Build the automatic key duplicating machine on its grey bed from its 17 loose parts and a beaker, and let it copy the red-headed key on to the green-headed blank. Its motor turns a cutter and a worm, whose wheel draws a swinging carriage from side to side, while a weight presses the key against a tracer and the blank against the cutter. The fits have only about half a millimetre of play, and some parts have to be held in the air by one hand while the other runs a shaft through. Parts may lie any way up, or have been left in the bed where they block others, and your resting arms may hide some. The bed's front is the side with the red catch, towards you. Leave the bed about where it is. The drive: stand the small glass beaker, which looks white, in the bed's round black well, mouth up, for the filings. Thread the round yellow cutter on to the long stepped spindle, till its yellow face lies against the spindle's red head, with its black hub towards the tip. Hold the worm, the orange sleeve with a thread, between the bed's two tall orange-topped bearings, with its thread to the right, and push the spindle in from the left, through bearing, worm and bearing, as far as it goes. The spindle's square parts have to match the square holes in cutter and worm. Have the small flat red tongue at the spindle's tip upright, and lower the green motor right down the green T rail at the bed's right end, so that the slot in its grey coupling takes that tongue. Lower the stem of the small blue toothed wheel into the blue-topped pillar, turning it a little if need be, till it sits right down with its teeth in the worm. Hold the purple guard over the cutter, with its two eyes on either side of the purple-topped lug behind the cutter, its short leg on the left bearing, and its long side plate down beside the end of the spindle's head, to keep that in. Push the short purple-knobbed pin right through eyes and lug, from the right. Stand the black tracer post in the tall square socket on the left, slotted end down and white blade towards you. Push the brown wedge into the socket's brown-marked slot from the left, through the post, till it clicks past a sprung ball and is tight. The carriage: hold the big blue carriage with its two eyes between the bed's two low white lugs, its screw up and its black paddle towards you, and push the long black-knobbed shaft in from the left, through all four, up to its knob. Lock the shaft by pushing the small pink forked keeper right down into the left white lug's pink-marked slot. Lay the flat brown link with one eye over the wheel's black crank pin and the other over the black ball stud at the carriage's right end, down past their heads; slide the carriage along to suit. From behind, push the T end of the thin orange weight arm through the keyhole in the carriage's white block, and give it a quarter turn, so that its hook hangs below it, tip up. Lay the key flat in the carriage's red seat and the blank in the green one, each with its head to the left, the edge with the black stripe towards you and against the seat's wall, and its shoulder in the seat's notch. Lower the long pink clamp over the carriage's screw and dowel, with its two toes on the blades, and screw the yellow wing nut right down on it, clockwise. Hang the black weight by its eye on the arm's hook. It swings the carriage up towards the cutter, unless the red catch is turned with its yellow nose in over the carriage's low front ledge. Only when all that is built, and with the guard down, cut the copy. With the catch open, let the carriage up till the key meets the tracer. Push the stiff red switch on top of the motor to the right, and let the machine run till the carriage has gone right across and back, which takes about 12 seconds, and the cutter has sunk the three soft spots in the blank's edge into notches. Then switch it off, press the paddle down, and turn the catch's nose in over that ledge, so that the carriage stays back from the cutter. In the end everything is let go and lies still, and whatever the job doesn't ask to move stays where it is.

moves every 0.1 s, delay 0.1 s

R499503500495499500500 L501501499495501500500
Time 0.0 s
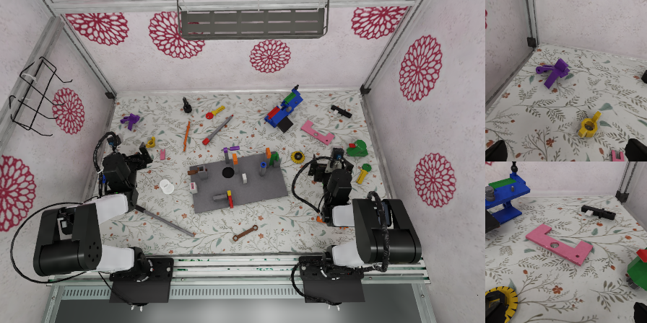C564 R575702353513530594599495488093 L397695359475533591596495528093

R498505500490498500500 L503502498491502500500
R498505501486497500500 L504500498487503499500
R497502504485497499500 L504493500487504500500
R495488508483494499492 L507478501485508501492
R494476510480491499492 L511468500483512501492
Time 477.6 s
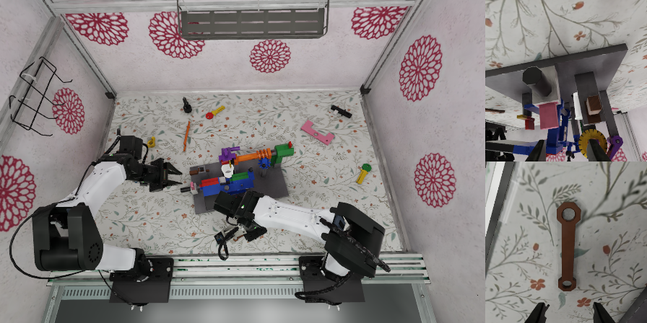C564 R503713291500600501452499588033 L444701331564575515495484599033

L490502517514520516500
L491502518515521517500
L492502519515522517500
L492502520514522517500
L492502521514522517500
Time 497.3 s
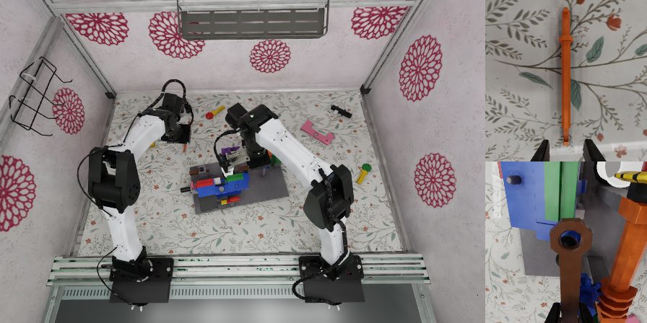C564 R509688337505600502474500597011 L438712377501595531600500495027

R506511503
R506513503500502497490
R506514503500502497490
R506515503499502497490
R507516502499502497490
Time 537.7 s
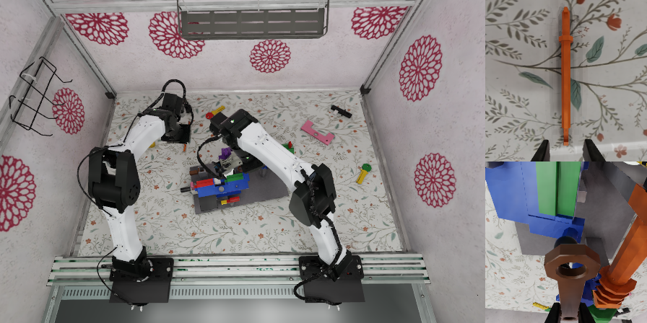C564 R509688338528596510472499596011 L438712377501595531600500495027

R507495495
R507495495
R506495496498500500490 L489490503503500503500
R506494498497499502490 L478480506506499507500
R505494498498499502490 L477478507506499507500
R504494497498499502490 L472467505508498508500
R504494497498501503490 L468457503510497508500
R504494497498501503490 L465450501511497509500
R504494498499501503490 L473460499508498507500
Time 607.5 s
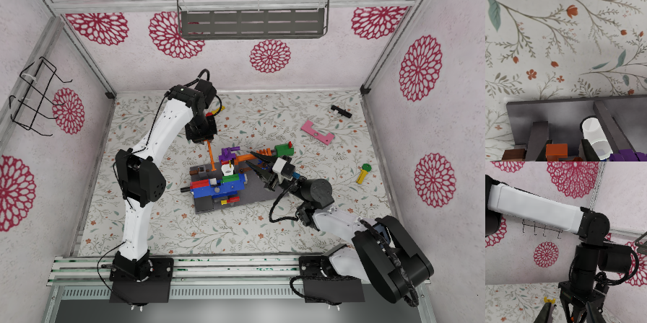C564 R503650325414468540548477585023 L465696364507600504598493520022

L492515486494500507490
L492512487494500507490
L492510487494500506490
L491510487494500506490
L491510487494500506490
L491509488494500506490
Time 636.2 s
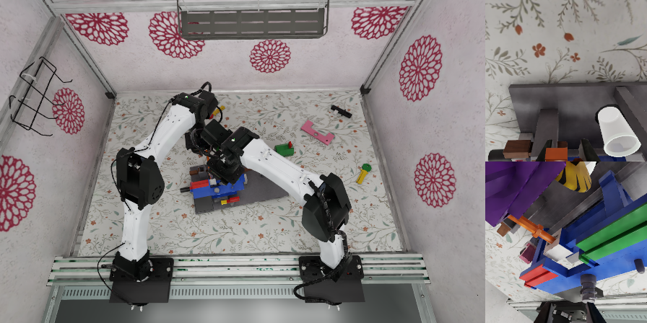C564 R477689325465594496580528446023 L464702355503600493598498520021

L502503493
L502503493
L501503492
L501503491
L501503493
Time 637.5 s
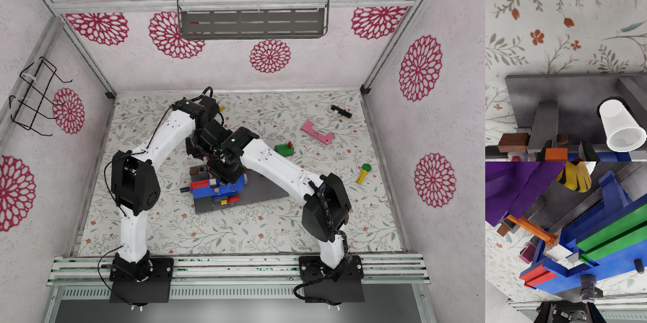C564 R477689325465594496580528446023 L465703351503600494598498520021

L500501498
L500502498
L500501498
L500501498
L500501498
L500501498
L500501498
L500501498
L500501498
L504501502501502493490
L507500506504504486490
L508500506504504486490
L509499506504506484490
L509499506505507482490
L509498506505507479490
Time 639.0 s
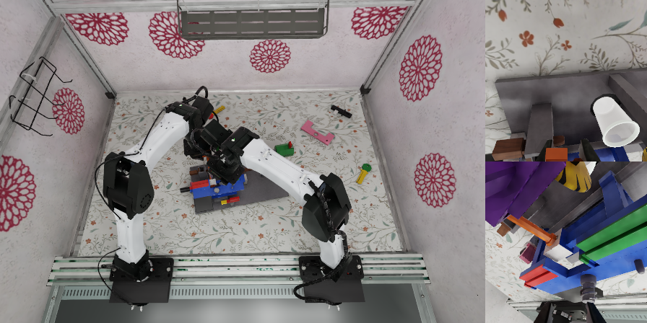C564 R477689325465594496580528446023 L465703352515599497598486517021

L509498505506508478490
L510498505506508477490
L510497505506509477490
L510496505506509477490
L509496505506509477490
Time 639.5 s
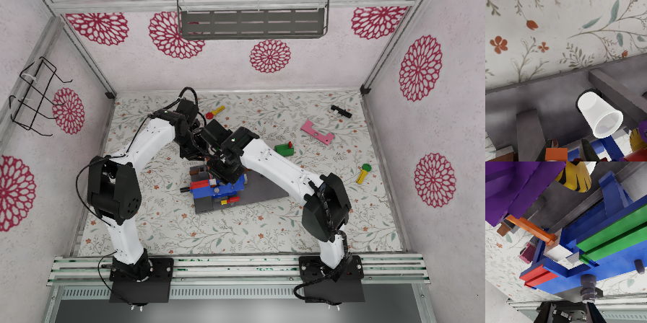C564 R477689325465594496580528446023 L466703352538592500592462511021

L509495504507509477490
L509494504507509477490
L509494504508509477490
L509493503508509477490
L508493503508509476490
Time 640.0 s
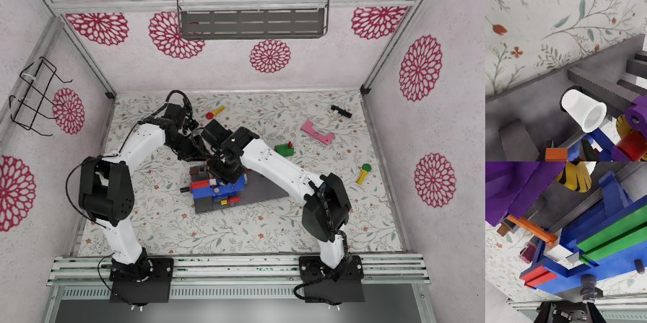C564 R477689325465594496580528446023 L467703352560580501580440504021

L508493503508509477490
L508492502508509476490
L508493501507509476490
L508493501506509475490
L507494500505509474490
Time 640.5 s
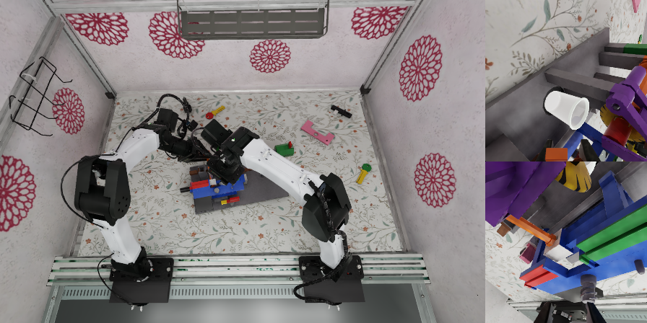C564 R477689325465594497580528446023 L468702352576564501564424492021

L507495500504508473490
L506495499504508472490
L506494499504508472490
L505494498504508472490
L505494497504508472490
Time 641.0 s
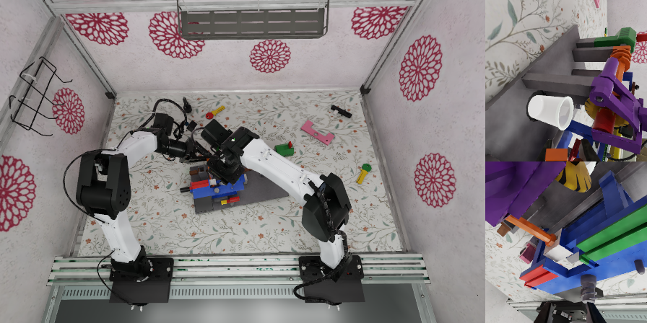C564 R477689325465594497580528446023 L469701352590544498544411484021

L504494496503507472490
L503495495502507473490
L502496494501506474490
L501498497500504478490
L500500500499502483490
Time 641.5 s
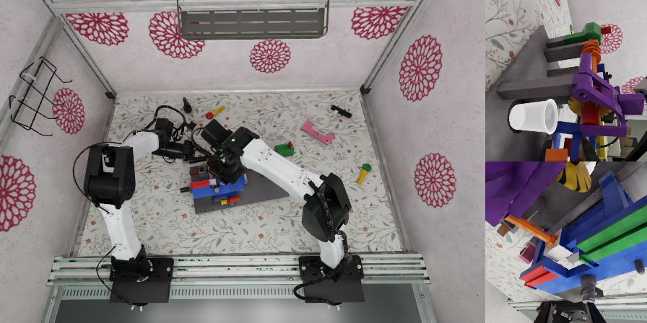C564 R477689325465594497580528446023 L469700352597521492518405476021

L500502501498501487490
L500502501497501490490
L500502501497500493490
L499502501498500494490
L499502501498499495490
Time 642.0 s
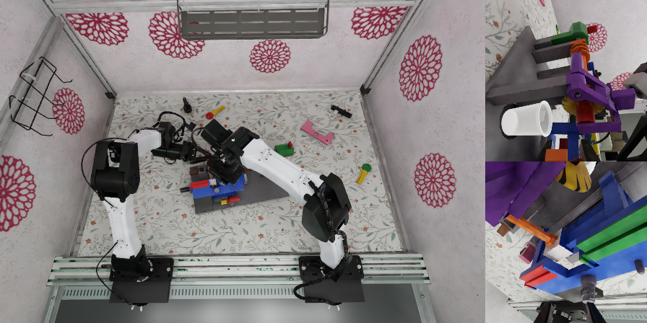C564 R477689325465594497580528446023 L469700352599512490509404474021

L499503501496499495490
L499503501496499495490
L500503501496499496490
L500502501498500497490
hold
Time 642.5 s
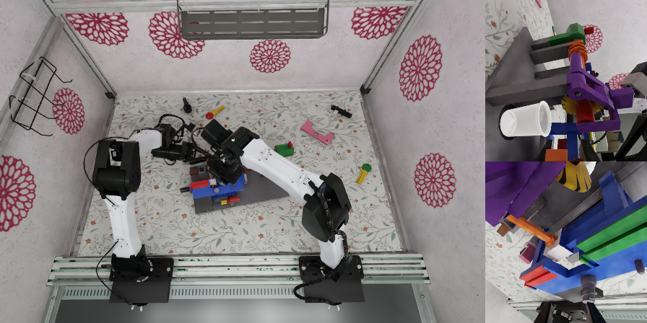C564 R477689325465594497580528446023 L469701352599509490506403477021

hold
hold
hold
hold
hold
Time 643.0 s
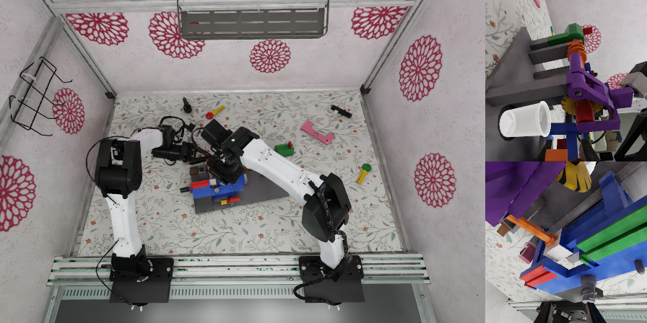C564 R477689325465594497580528446023 L469701352599507490505403477021

hold
R504488504501499499500
R508475507502498497500 L500501501499500501490
R513468519505498499500
R519474528508498499500
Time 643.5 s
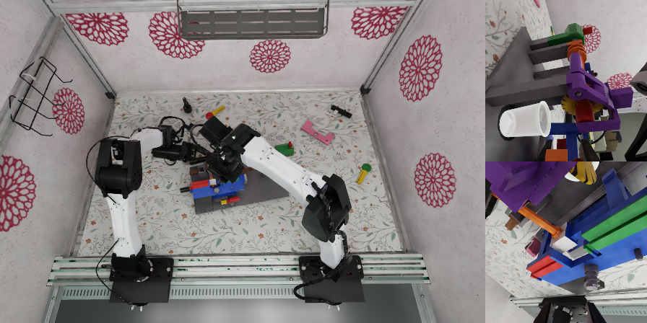C564 R477683325463593498580530448023 L469701352599507490505403477021

R527488534508499498500
R523496525505499497500
R523493525507498498508 L500501500500500500518
R524491527509498499508 L500500500500500500518
R530489532511498499500 L500500500501500500516
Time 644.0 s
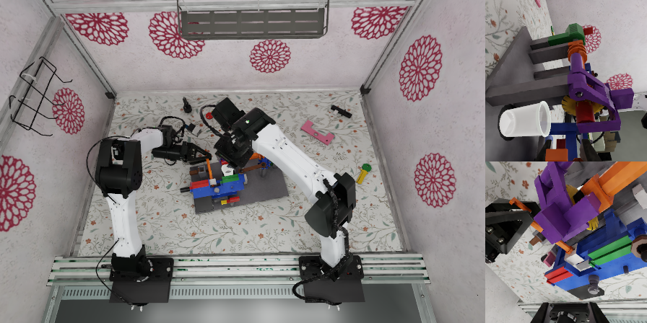C564 R484677336464593506579534449029 L469701352599507490505402479030

R524489526509499500500
R526489525511498500500 L498501501503500500500
R527490525511498499500 L498501501503500500500
R533492529512498499500 L499501501503500500500
R527495525510499499500 L499501502
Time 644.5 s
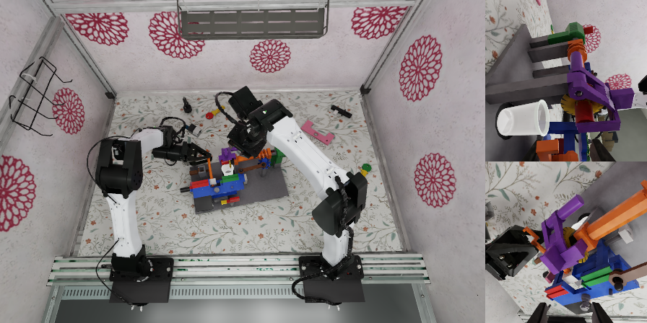C564 R495673345464592516579539452031 L469701351599507489505402480038

R529497523510499498508 L499500503
R530498523511498497508 L499500503
R535497526512499497505 L499500502
R528496522511499498500
R530496522511499497500
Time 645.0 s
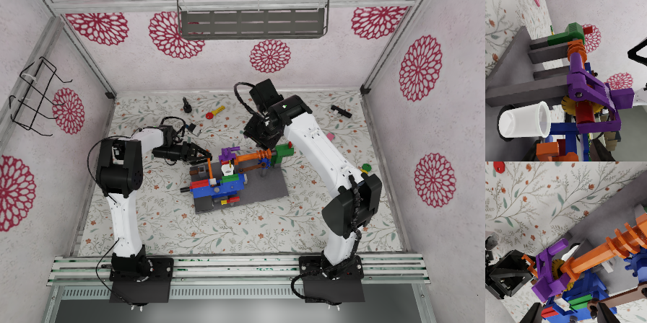C564 R507673353467591525579541454039 L469701352599507489505403477038

R532498522512499496500
R538499524512499495500
R531499521510500496500
R531498520511499496508
R533500518511499495508
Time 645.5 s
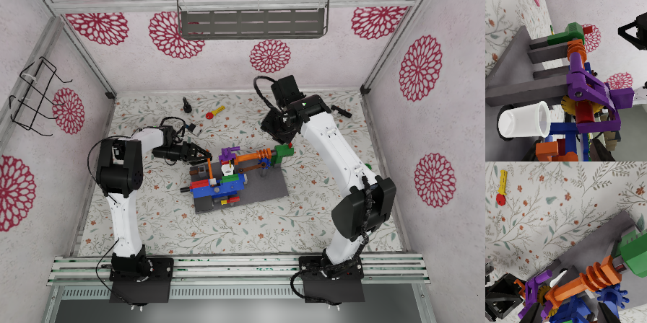C564 R520673360471590534579542456041 L469701352599507489505403477038

R540501519512499494500
R532498518510500495500
R533499518511500495500 L495500504
R534500516511499494500 L490499507501500501500
R541503515512500493500 L485498509
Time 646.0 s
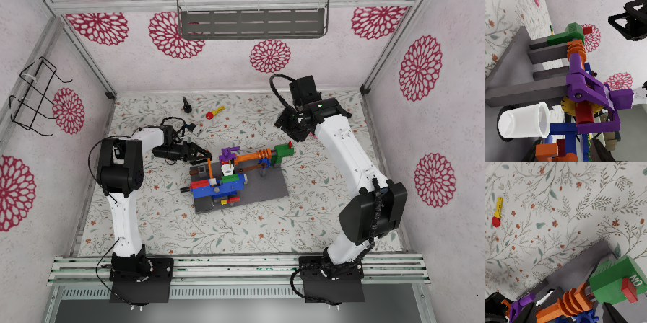C564 R532674364477588542581541458047 L469701353599507489504403477038

R534499515510500494500 L486498502
R533499514511500493505 L488499497500501503500
R535501514511499492505 L492498494502503504500
R542505512511500491500 L492499497505503505500
R535501512509501493500 L493502498504503505500
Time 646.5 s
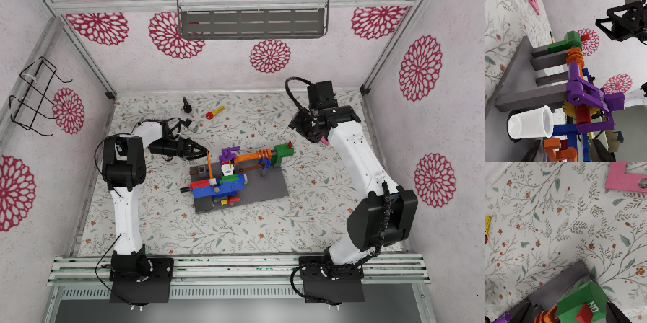C564 R546676366484586549583539459051 L466699356599506491504404473038

R535501511510501492500 L490503496503503507500
R536502509510500492500 L490500496504504508500
R543505507510501490500 L488497496505505509500
R535501508509501492500 L490496497505504508500
R534502508509501491500 L488492494505505510500
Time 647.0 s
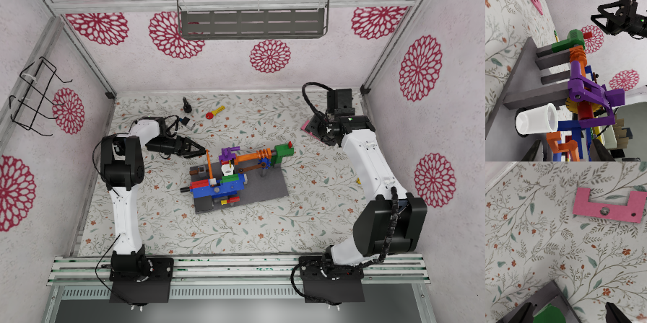C564 R561680367493584554584534458051 L463699357599511490507405469038

R535503506509500490500 L485490491505505513500
R543507503509501489500 L482484490507506515500
R536503504508501491500 L485482491507505513500
R535503504509501490500 L483477489507504514500
R535504502509501489500 L481476487506504517500
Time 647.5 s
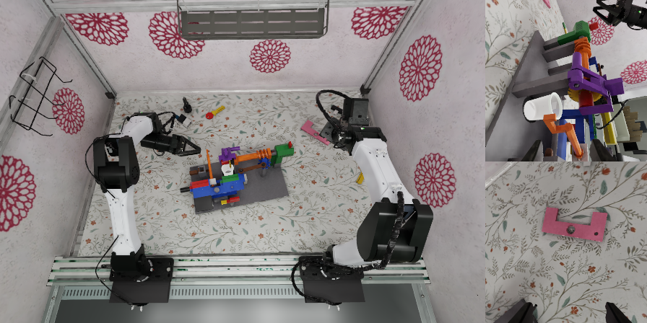C564 R574684366502581558585529457051 L459697356597520487515408463038

R542508499509502488500 L477473485506504519500
R534503501508502490500 L481479487505503516500
R534503501508502490500 L480481485503502516500
R534504499508501489500 L479483482502501518500
R540509495508502487500 L475479479503500520500
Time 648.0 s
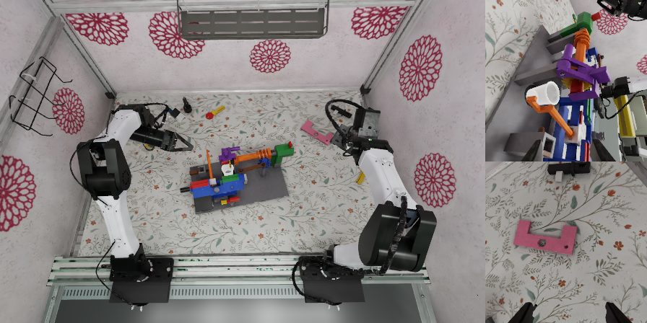C564 R586688363511578561586523455051 L454689354593535488526415455038

R545512491507504486500 L473475478504498521500
R544512491507503486500 L473476478504497522500
R542511492507503486500 L473480478503496522500
R540511491508503486500 L473485479502495522500
R538513489508503485500 L472487479502494522500
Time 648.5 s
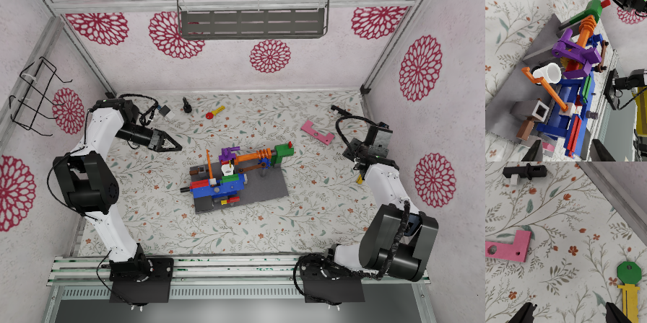C564 R601697355524575561586513450051 L446679348585553493543424451038

R536514488507503486500 L472488480503493522500
R531516489506503487500 L472487479504491522500
R527519490505503489500 L471487479504490522500
R522520491504503491500 L472489481504490521500
R516526491501502494500 L469489480504488522500
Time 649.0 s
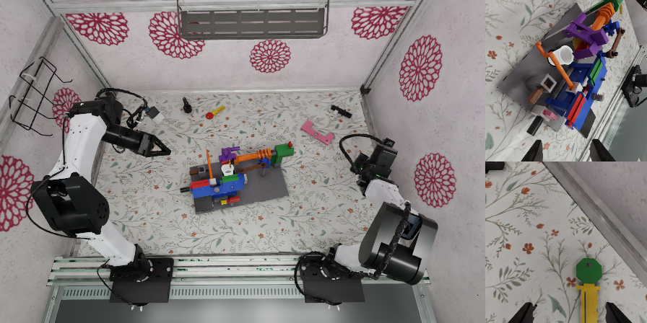C564 R611707347535571561584505446051 L438672341573569502561437452038

R511530490499502497500 L467489478504485523500
R507522494 L464488475505482524500
R506512498 L463486475506481524500
R507503502502500497500 L470492483505485519500
R507501503502500497500 L472495487504485517500
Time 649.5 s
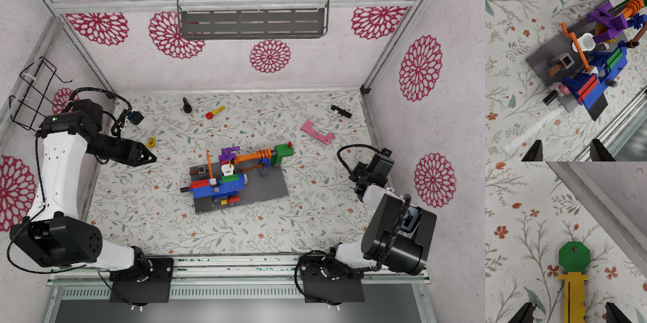C564 R612715344537572559583503445051 L430665332556581517579454460038

R506503501501500497500 L474499489503486516500
R505503501 L474498488504486515500
R504504500 L478496492505488513500
R503503499 L480496493505489512500
R502502499 L482498495505490511500
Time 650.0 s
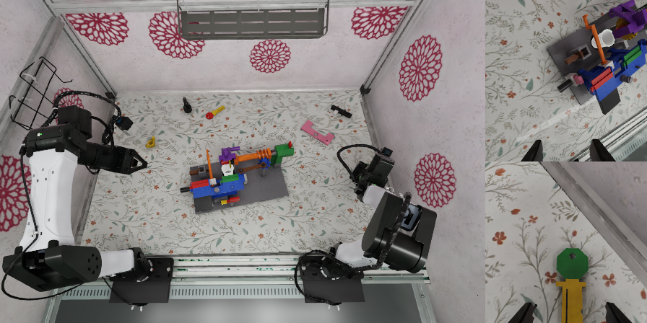C564 R613715344538570560583502445051 L425663326544587525588465468038

L482499495504490510500
L482497495505491510500
L484497498505492509500
L484497497505492509500
L484498497505492508500
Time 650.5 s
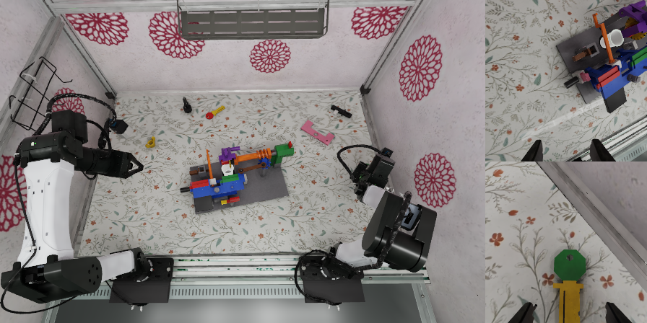C564 R614715344539570560583501445051 L423662323538588528591469473038

L485498497505492508500
L486498499505493508500
L488499502504494507500
L488500503504495507500
L488500503504495506500
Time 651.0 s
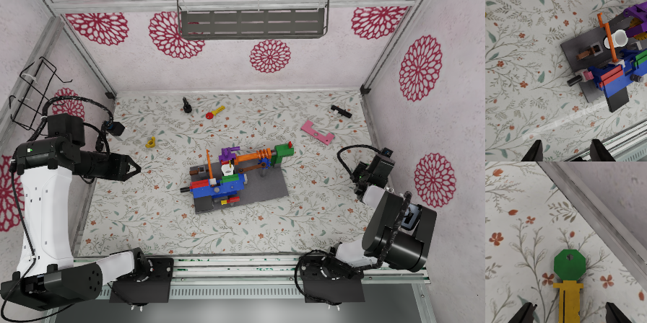C564 R614715344539570560583501445051 L422661322535588531593472475038

L489500503504495506500
L490499503503496505500
L493499503503497504500
L495500502501498502500
L498500501
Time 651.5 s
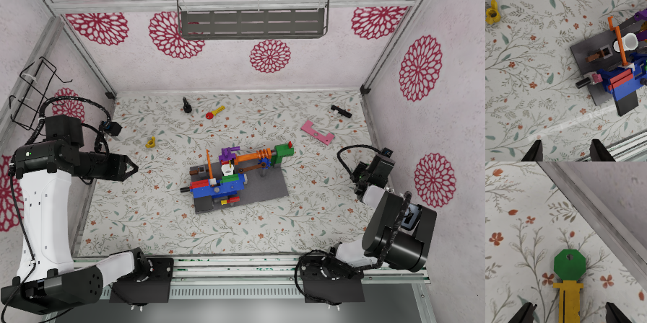C564 R614715344539570560583501445051 L419661322530589535595477478038

hold
hold
hold
R504505506501501499500
R509508512502502498500
R510507513503502498500
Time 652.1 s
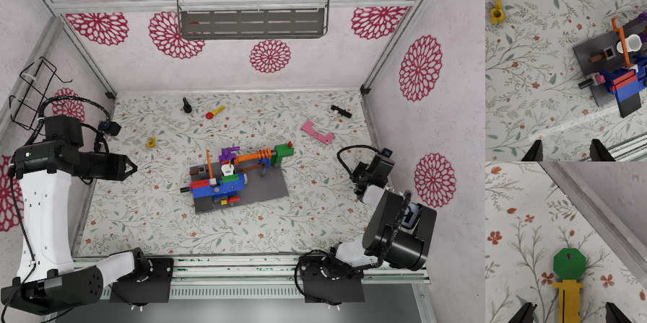C564 R614717344539571559583501445051 L419661322529589535595478479038

R510501516505501497500
R511494519506501497500
R511492518506501497500
R511492519506501497500
R511491519506500497500
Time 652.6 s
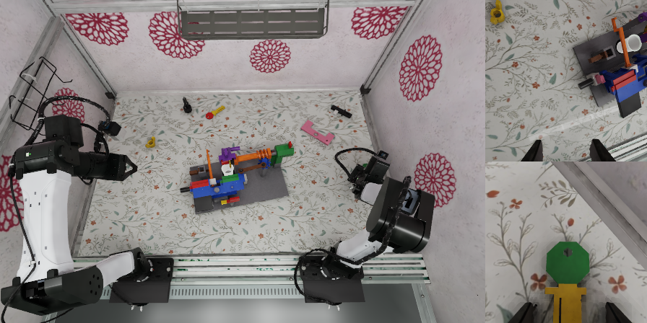C564 R615724345538573557583500444051 L419661322529589535595478479038

R511492518506500497500
R510494516505500498500
R509497514504500499500
R508499513
R506500511
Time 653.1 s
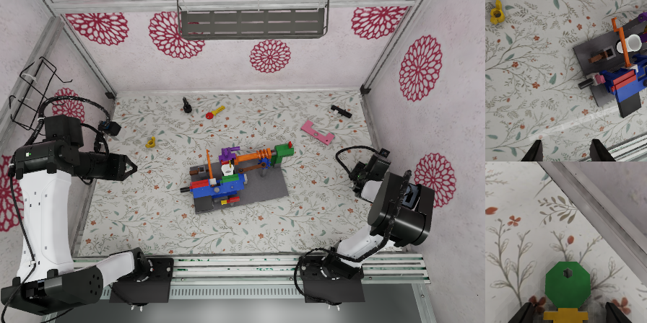C564 R618724349540570559582500443051 L419661322529589535595478479038

R503500508
R502500506
R501500505
R501500504
R501500504
R501500504
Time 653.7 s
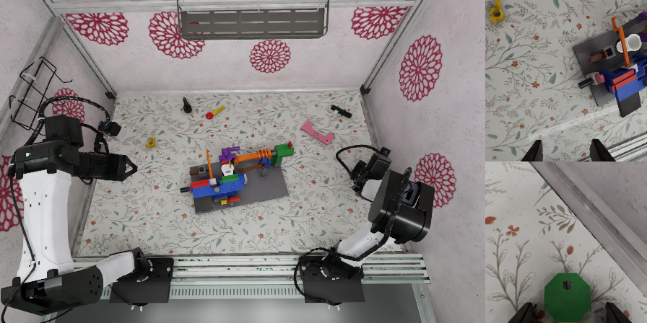C564 R619724350541569560582501443051 L419661322529589535595478479038

R500500502
hold
hold
hold
R499500500499500501460
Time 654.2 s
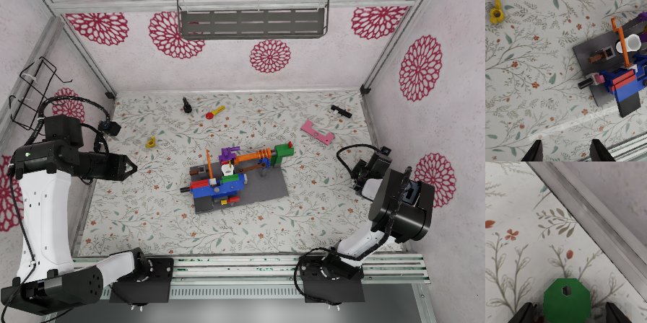C564 R619724351541569560582501443051 L419661322529589535595477479038

R499500500499500500460
R498500500499500500467
R498500500499500500468
R499500499499500500468
hold
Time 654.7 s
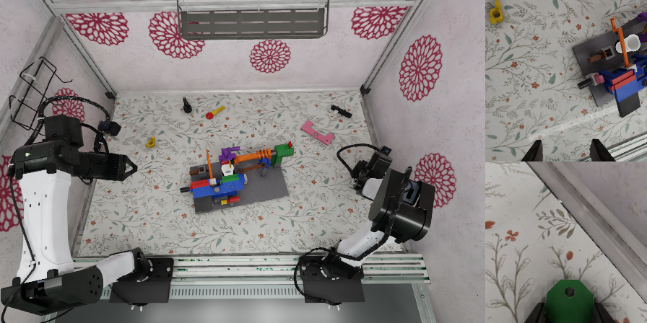C564 R619724351541569560582501443033 L419661322529589535595477479038

hold
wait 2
R498495494497500502490
R495489490494500503490
R492473491494499503490
R492457496496497501490
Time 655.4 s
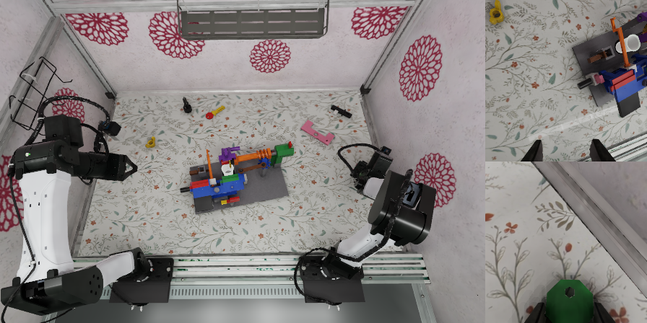C564 R618724348539573556582500443033 L419661322529589535595477479038

R485445500500492499490
R476441501501488498490
R460449499500481498490
R452457498499477499490
R450467498499475499490
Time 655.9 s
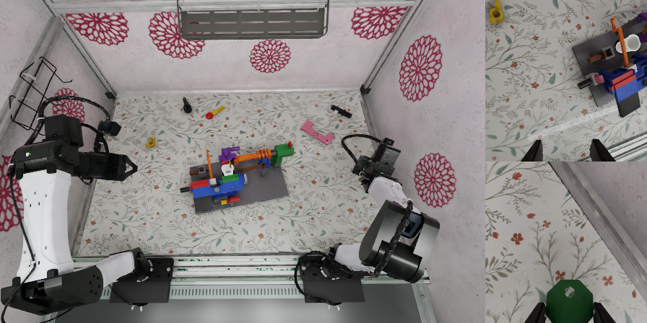C564 R610706346532576557588498453033 L419661322529589535595477479038

R452472499499475499490
R464478501500480498490
R465480502501480498490
R462479502502479498490
R469480504504482498490
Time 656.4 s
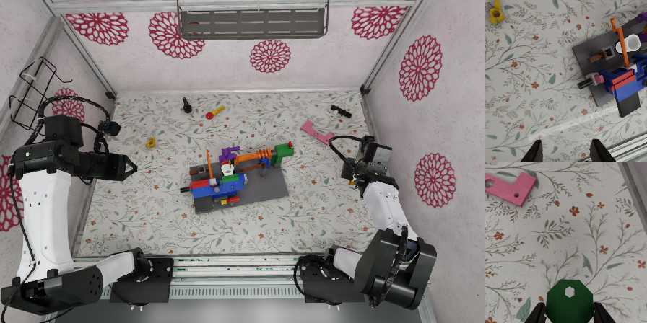C564 R593700342516580558597497478033 L419661322529589535595477479038

R466479504505480499490
R464480503505479499490
R470482504505482499490
R466481502505480499490
R464482500505478499490
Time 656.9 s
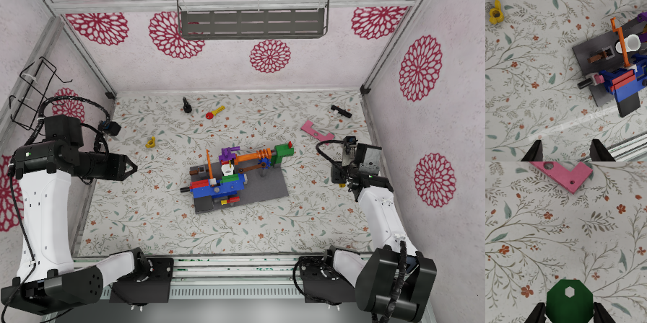C564 R580698339502582558600497500033 L419661322529589535595477479038

R455482498505474500490
R453481497505473500490
R453483495505472501490
R454483494505472501490
R454483493506472502490
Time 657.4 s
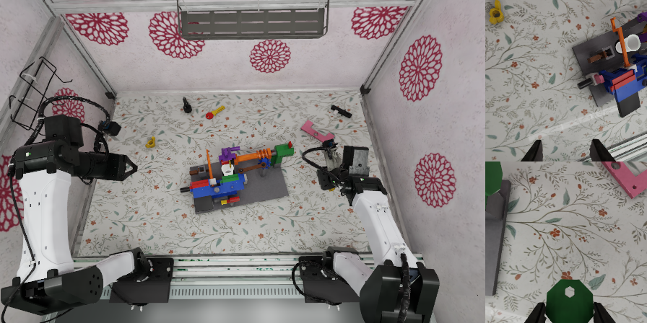C564 R565696335485583554595498530033 L419661322529589535595477479038

R454483492506472502490
R454483491506472502490
R455484490506472503490
R455484488507472504490
R456484487507472504490
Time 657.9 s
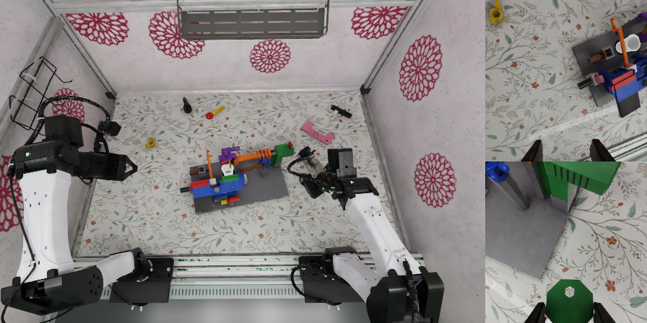C564 R549695328467583544580500560033 L419661322529589535595477479038

R455485485507472505490
R455486484507472505490
R456486484507472506490
R457486483507472507490
R457487483507472508490
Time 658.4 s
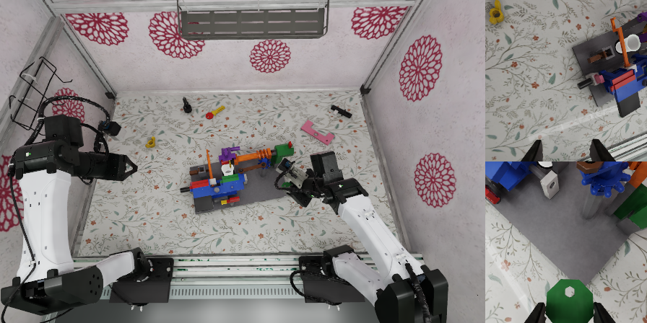C564 R533694319452582531556501583033 L419661322529589535595477479038

R456488482506472508490
R455490481506472508490
R454492481506472509490
R453493481506473510490
R452494483507473511490
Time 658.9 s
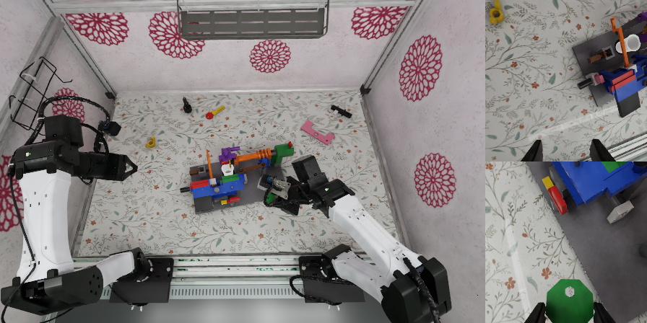C564 R519695309441580513525502597033 L419661322529589535595477479038

R463492490507481510490
R463495492507482511490
R459498492508482512490
R460501491507482512490
R462510490506484511490
